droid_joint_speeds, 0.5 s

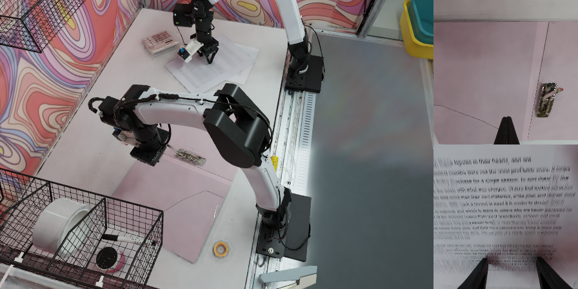R joints 5 116 78 -53 0 -48, 361 -274 17, -2 1 -100, 79 -61 -2, 54. L joints -10 112 91 -70 0 0, 361 238 96, -2 0 -100, -18 -98 0, 0. Camera 101 560 810, 13 -49 -86, -97 -25 0

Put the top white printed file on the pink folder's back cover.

[0.00, 0.00, 0.00, 0.01, 0.00, 0.00, 0.57, 0.00, 0.00, 0.00, 0.00, 0.00, 0.00, 1.00]
